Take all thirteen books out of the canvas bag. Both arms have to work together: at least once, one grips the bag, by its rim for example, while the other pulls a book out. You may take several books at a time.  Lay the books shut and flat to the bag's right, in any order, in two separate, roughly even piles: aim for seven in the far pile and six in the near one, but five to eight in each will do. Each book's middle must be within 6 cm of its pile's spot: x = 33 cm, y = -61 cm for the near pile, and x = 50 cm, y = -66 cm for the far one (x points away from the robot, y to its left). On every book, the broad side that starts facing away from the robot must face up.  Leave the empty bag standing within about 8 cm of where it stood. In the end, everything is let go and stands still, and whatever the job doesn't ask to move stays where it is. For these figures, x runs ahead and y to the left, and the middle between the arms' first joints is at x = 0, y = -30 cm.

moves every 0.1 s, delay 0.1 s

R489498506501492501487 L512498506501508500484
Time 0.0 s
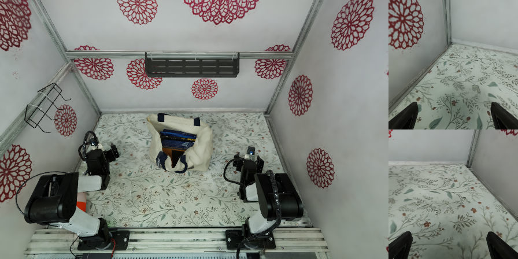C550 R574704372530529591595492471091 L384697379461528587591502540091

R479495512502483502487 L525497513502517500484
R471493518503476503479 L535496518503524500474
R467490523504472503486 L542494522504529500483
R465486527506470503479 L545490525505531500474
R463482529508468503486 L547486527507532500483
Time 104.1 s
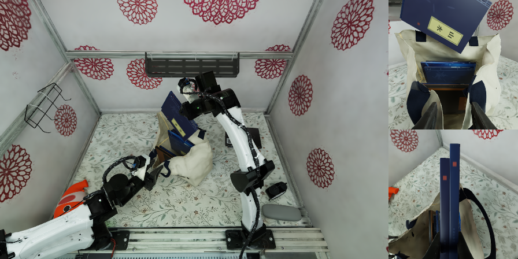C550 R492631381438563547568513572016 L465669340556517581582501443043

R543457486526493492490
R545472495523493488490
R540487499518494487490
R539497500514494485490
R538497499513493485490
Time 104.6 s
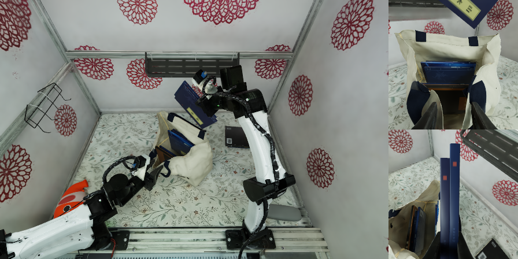C550 R510621381444558559565486575016 L465669340556517581582501443043

R539492497514493486490
R540488497516493486490
R539485496517493486490
R535484495517492487490
R535485498518492487490
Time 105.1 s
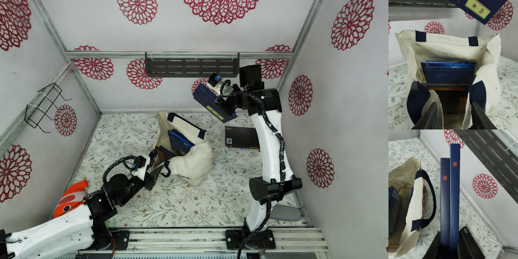C550 R529621385455559567559464572016 L465669340556517581582501443043

R535487502519493486490
R529487504519493488490
R528488507521493487490
R528489509524493487490
R523488508523493488490
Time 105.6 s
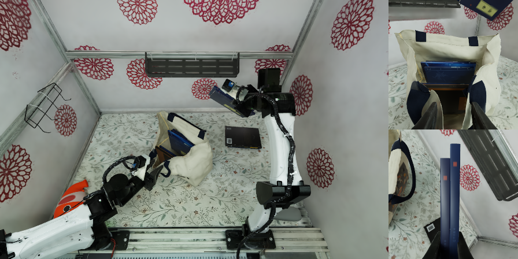C550 R545625387463558573549446568016 L465669340556517581582501443043

R523492510524494488490
R521494512526493487490
R518496511524493488490
R516500512524494488490
R513501513526494487490
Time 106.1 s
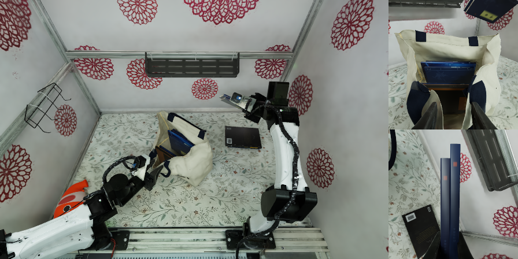C550 R556635392470552580539430560016 L465669340556517581582501443043

R510503511525494488490
R510504511525494488490
R510502512526494488490
R509504512526494487490
R509505511526494487490
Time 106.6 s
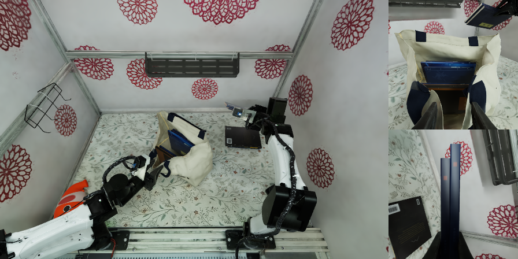C550 R563652395474545585528419551016 L465669340556517581582501443043

R509504511526494487490
R510503511526494486490
R510504512525494486490
R509508513524494487490
R510515514522494487490
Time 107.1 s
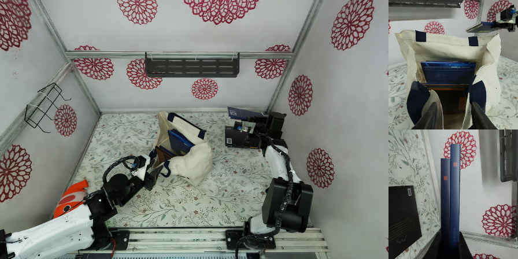C550 R569664398476533591514408537016 L465669340556517581582501443043

R506507510518495490490
R504507507515496492490
R502507505514496493490
R503516505512496494490
R502518503509497496490
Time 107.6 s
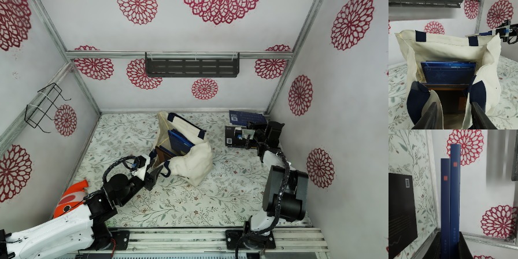C550 R572677401477527593506405530016 L465669340556517581582501443043

R501522501507497497490
R499521500507497497490
R499524501507497497490
R499520500506497498490
R498519499505497499490
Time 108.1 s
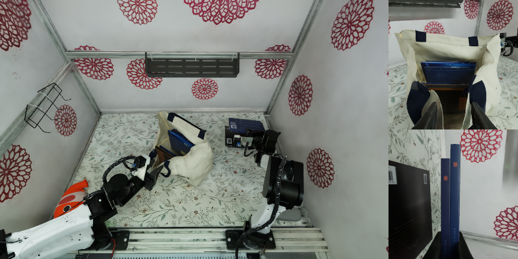C550 R574693401477531592506406533016 L465669340556517581582501443043

R497513499506497499490
R496511499507497499490
R496510498506497499490
R496508498505497499490
R496502499506497499490
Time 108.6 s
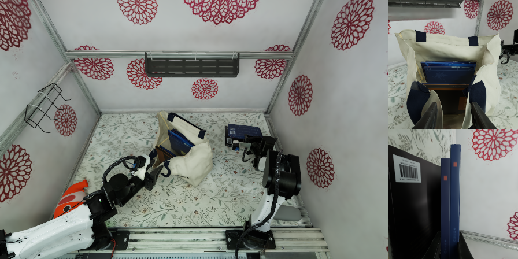C550 R574703401477532592506406534016 L465669340556517581582501443043

R496499499506497499490
R495501498505497499490
R495503497504497499490
R495505496504497500490
R495507496503497500490
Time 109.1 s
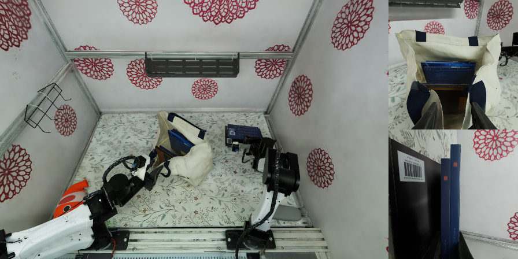C550 R574704402477529593505405531016 L465669340556517581582501443043

R495508495502498500490
R495507495
R495507494
R495506494
R495506494
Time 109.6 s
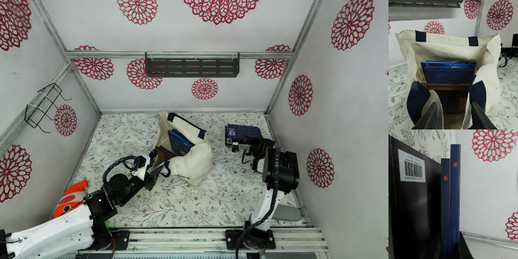C550 R574705402477527593504404529016 L465669340556517581582501443043

R495506494
R495506494
R496506495
R496505497
R497505498
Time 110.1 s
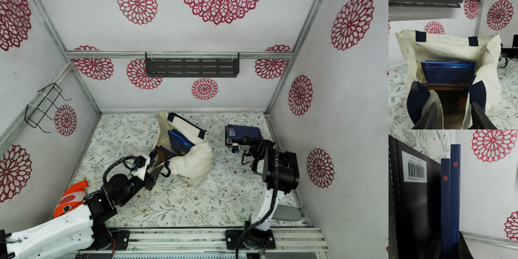C550 R574705401477526594504404528016 L465669340556517581582501443043

R497504498
R498504498
R498504498
R498504498
R497504498
R498504499
R499504498
R499504499
R499504499
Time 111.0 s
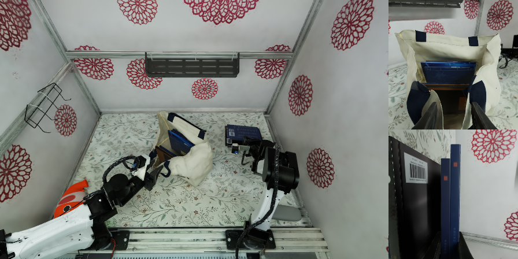C550 R573705401476526594504404528016 L465669340556517581582501443043

R499504499
R500504499
R500503499
R500503499
R500503499
R499503499
R500503499
R500503499
R500511497492500502514
R498519495485500503509
R498519495482500503517
R502503502488501501508
R504498504489502500516
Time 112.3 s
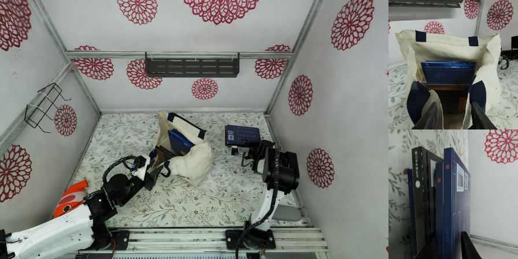C550 R572710399473538589507409541033 L465669340556517581582501443043

R504501503488502500510
R502502490488502500506
R500504476488502500500
R498503463484504502500
R497501456481505504500
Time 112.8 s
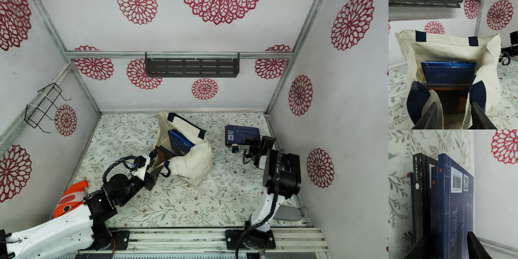C550 R571710395470548583508415552043 L465669340556517581582501443043

R498480462479507507500
R502453472481510508500
R499431484484513508505
R496421491485515508505
R485426491483515509508
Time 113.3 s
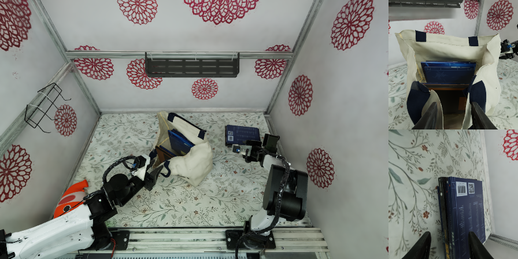C550 R568695384469562572521431569048 L465669340556517581582501443043

R475434489480515510506
R471436491482514509509
R471434493485514508506
R468433495488513507509
R464436496489513507506
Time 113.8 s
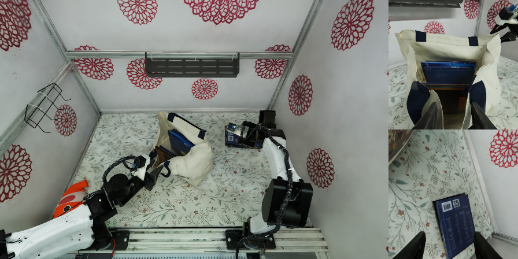C550 R553668384465570562535448578061 L465669340556517581582501443043

R459450495488512508505
R456461493486512508500
R460474490486512508500
R463480489487513507500
R468485489488513506500
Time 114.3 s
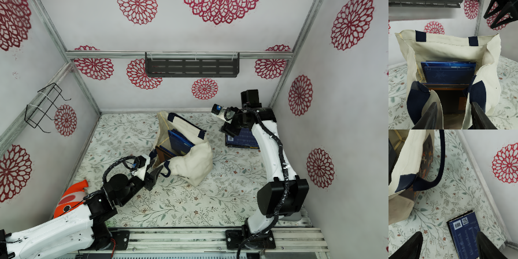C550 R532654381459576551545468584066 L465669340556517581582501443043

R468486491490513506500
R467487494492513506500
R465488494493513506500
R476487499497511504500
R476485500498511505500
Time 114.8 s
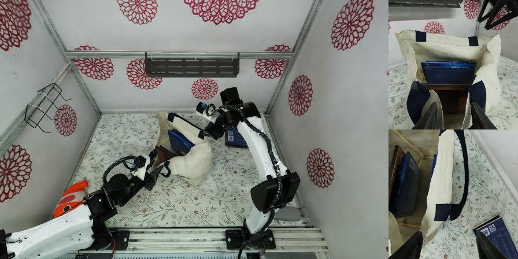C550 R515655375456581539552488584066 L465669340556517581582501443043

R473485500498511505500
R466484499497511506500
R471484501499509505500
R472486501498510505500
R471487501497511505500
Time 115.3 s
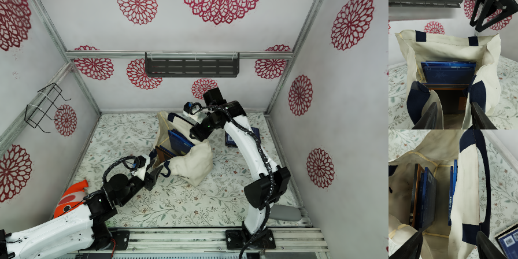C550 R502655371453583531558502582066 L465669340556517581582501443043

R465487500497511506500
R461495497495510504500
R463501497493510502500
R473501501495509500500
R478508502495509497500
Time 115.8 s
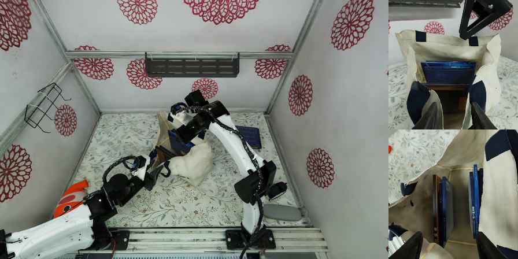C550 R487658366452585521562516576066 L465669340556517581582501443043

R484511501495508495500
R485512501496506494500
R491505504500505495500
R494503505501505496500
R495500505502504496500
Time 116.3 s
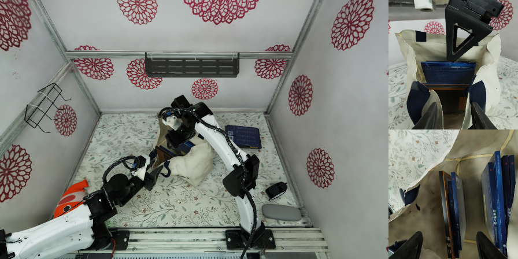C550 R481667363459591511567522571066 L465669340556517581582501443043

R493499506503504497500
R493500506503503497500
R495500506503503497500
R495498508504503497500
R495497508505502498500
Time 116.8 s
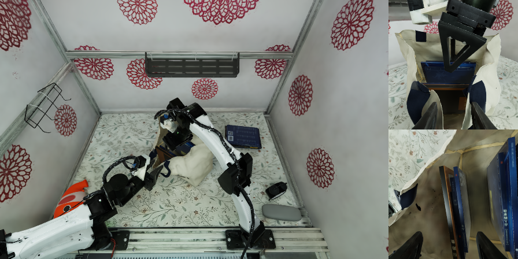C550 R479671362462593505568524569066 L465669340556517581582501443043

R495497507505502498500
R496498507505502498500
R496495509506502498500
R497493510507502499500
R498491510508502499500
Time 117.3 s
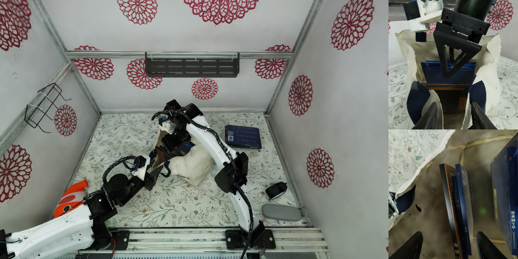C550 R477673361465593503569524568066 L465669340556517581582501443043

R500490510508502500500
R500490510508501500500
R499490510508501500500
R499490509508501500500
R498491508506501501500
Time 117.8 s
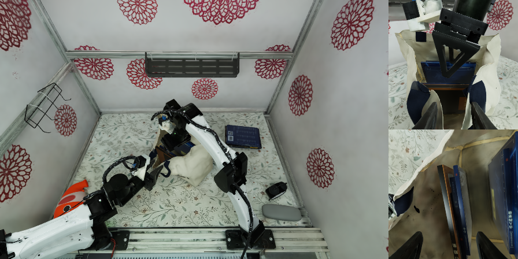C550 R478672363466594506570521568066 L465669340556517581582501443043

R498495505504501501500
R499495504
R499497502
R500497500
R500498499
